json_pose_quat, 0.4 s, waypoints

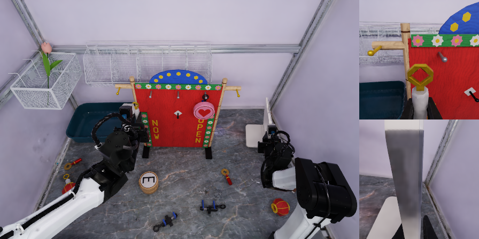R 450 -416 142, 96 -26 -9, -23 -94 27, 14. L 389 141 341, 100 -8 2, -8 -100 1, 17. Camera -57 18 817, 66 -4 -75, -3 -100 2
{"right": {"position": [0.450, -0.416, 0.142], "rotation": [0.180, 0.740, 0.005, 0.648], "gripper": 0.014}, "left": {"position": [0.389, 0.141, 0.341], "rotation": [0.029, 0.700, -0.025, 0.713], "gripper": 0.017}}

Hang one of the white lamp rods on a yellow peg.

{"right": {"rotation": [0.179, 0.741, 0.005, 0.647], "gripper": 0.000}, "left": {"position": [0.391, 0.186, 0.337], "rotation": [0.037, 0.708, -0.039, 0.704], "gripper": 0.001}}
